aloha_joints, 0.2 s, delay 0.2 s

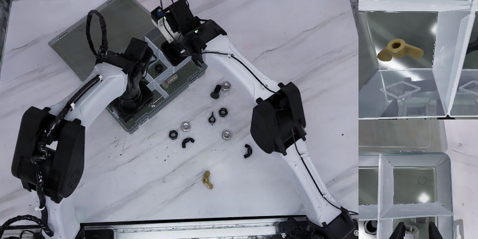R joints 34 152 140 -47 0 -6, 523 39 53, 42 28 -86, 63 -78 6, 29. L joints -25 116 84 -58 1 -63, 341 150 42, -1 0 -100, 63 -77 0, 47. Camera 12 40 901, 33 -1 -94, -4 -100 0
[-0.429, 2.032, 1.459, -1.006, 0.011, -1.106, 0.49, 0.588, 2.646, 2.443, -0.826, 0.001, -0.112, 0.31]

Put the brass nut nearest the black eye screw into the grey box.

[-0.459, 1.970, 1.576, -1.184, 0.011, -1.113, 0.49, 0.582, 2.580, 2.468, -0.901, -0.010, -0.147, 0.30]
